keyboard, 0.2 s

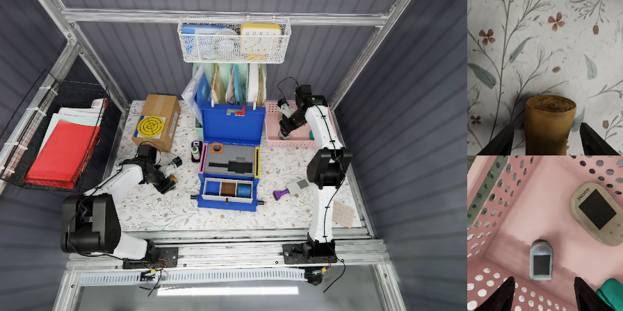R 269 760 547, -10 96 27, 85 -6 53, 61. L -279 830 293, 18 97 15, 68 -2 -73, 70. Camera 850, 1 89 46, 100 -1 0

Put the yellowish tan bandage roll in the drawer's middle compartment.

L> x1
